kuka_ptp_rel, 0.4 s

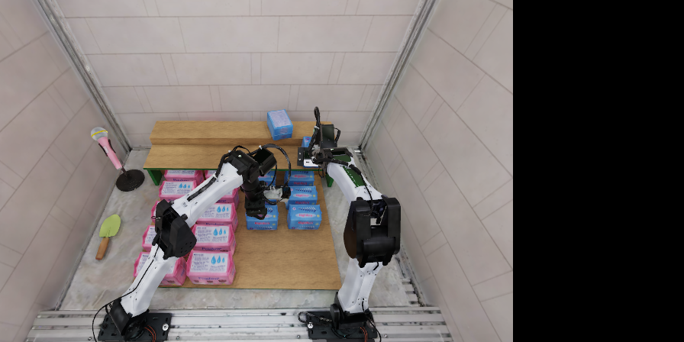R joints 4 109 93 -30 4 6, 524 -279 180, 69 -3 -72, 6 100 1, 92. L joints -44 141 144 -84 11 45, 337 -75 123, -2 -25 -97, 100 -3 -1, 74. Camera -105 -59 860, 64 0 -77, -1 -100 -1

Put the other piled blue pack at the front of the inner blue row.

R: PTP_REL {A1 -0.03, A2 0.01, A3 0.00, A4 0.03, A5 -0.11, A6 0.00}
R: GRIP(36.2)
L: GRIP(92.4)
